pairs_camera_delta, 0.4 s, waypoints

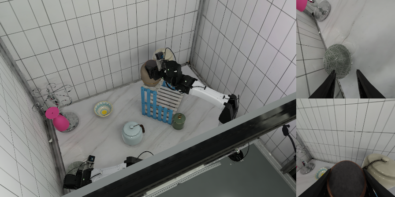R 21 -185 1289, -61 -53 59, 79 -47 39, 72. L -335 402 1251, -29 2 96, 92 28 27, 45. Camera 1333, 0 -62 -79

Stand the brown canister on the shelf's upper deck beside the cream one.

R: position x=-1 y=+8 z=+15 rotation rx=-0.9 ry=+2.0 rz=-0.9 grip=-11 | L: position x=+7 y=-2 z=-2 rotation rx=+0.8 ry=+2.4 rz=+0.6 grip=-1
